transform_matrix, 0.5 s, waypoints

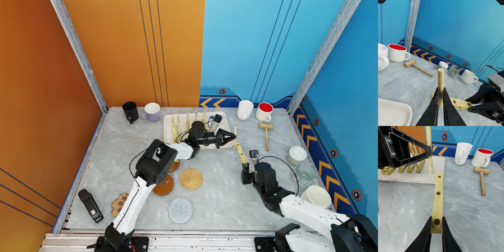R 306 -206 89, 85 14 -50, 17 -99 1, 17. L 429 -157 146, 9 -100 2, -91 -7 41, 8. Camera -129 51 874, 65 0 -76, 0 -100 0
right matrix: 0.492 0.169 0.854 0.306 0.095 -0.986 0.140 -0.206 0.865 0.012 -0.501 0.089; gripper: 0.017
left matrix: 0.402 -0.911 0.089 0.429 0.054 -0.073 -0.996 -0.157 0.914 0.405 0.020 0.146; gripper: 0.008

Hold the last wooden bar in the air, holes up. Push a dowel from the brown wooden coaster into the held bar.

right matrix: 0.492 0.170 0.854 0.306 0.095 -0.985 0.141 -0.206 0.865 0.011 -0.501 0.089; gripper: 0.000
left matrix: 0.390 -0.917 0.082 0.426 0.053 -0.067 -0.996 -0.169 0.919 0.393 0.023 0.145; gripper: 0.000
